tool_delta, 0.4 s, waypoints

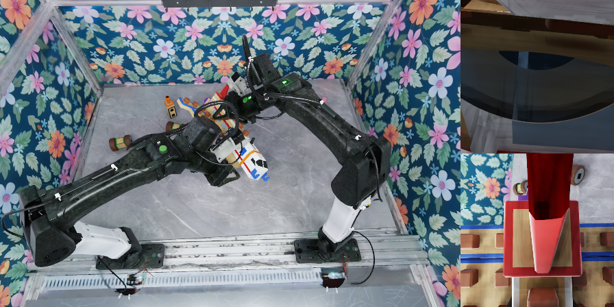R -23 599 483, -75 66 9, 66 73 19, 32. L 7 642 333, 63 76 19, 49 -19 -85, 53. Camera 877, 1 86 51, 100 -1 0

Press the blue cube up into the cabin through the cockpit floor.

R498500500500499498468 L513502491500506502501
